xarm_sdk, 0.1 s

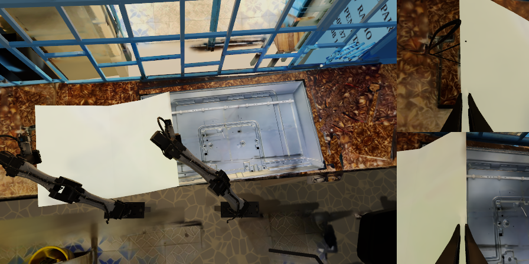R 369 60 179, 55 0 -83, 13 -99 9, 9. L 288 743 148, 53 5 -84, 17 -98 5, 11. Camera 13 2 1656, 25 -5 -97, 0 -100 5
right.set_servo_cartesian([369.2, 60.4, 179.3, 174.0, -33.1, 10.6])
right.set_gripper_position(83)
left.set_servo_cartesian([287.6, 743.0, 148.1, 176.4, -32.2, 11.6])
left.set_gripper_position(99)

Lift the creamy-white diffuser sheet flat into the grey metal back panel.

right.set_servo_cartesian([374.4, 51.8, 184.2, 170.5, -34.0, 13.0])
right.set_gripper_position(0)
left.set_servo_cartesian([292.0, 746.5, 180.8, 181.8, -35.7, 6.9])
left.set_gripper_position(0)
